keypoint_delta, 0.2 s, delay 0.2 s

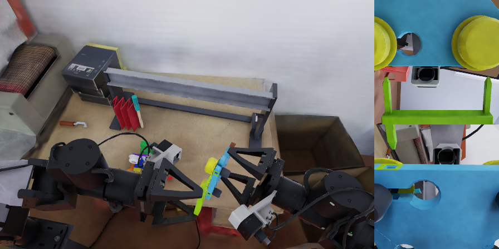R 87 431 205, -87 -1 50, 9 -98 15, 81. L 8 395 118, 98 5 -22, 9 -98 17, 79. Camera 673, 0 81 58, 100 0 0

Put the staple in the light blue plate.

R500500500501486502499514498 L507506503499513493501488498
